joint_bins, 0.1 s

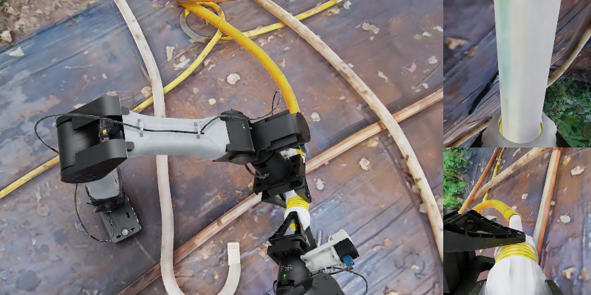R joints 5 74 33 8 -39 27, 329 -56 155, 58 69 -43, 29 -67 -68, 47. L joints -16 96 61 -22 37 -91, 355 -12 127, 26 -70 -66, 81 -22 55, 47. Camera 150 -75 1003, 13 25 -96, 89 -45 0

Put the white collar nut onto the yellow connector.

128 128 128 128 127 128 106 128 128 128 128 128 128 1
